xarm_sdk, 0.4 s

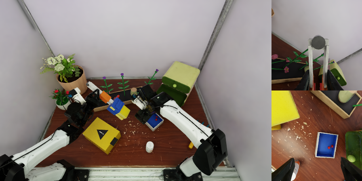R 291 -108 187, 32 18 -93, 75 -65 14, 87. L 365 165 284, 97 -23 -1, -14 -61 78, 30. Camera -113 -69 877, 64 2 -77, 0 -100 -2
right.set_servo_cartesian([290.7, -107.6, 186.9, 171.7, -20.2, 51.8])
right.set_gripper_position(838)
left.set_servo_cartesian([365.4, 165.4, 284.2, 90.9, -38.9, 76.2])
left.set_gripper_position(286)

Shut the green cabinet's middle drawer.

right.set_servo_cartesian([305.7, -137.6, 172.5, 161.4, -26.0, 33.3])
right.set_gripper_position(678)
left.set_servo_cartesian([352.1, 159.5, 325.2, 105.4, -60.2, 56.9])
left.set_gripper_position(0)
